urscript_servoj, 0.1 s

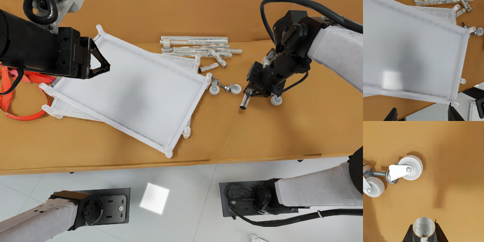R joints -4 96 71 -60 -9 24, 320 -242 89, 11 15 -98, -45 -87 -19, 18. L joints -11 77 93 -79 15 0, 276 155 285, 39 -32 -86, -29 -93 22, 53. Camera 50 0 556, 36 -4 -93, -5 -100 2
servoj([-0.0621, 1.6736, 1.2426, -1.0458, -0.1545, 0.4266]) # right
rq_move(204) # right
servoj([-0.1915, 1.3485, 1.6304, -1.3795, 0.2547, -0.0030]) # left
rq_move(109) # left

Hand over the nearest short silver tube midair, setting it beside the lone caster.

servoj([-0.1153, 1.6095, 1.1846, -0.9959, -0.2437, 0.4323]) # right
rq_move(255) # right
servoj([-0.2811, 1.3684, 1.5841, -1.3068, 0.3230, -0.0677]) # left
rq_move(111) # left
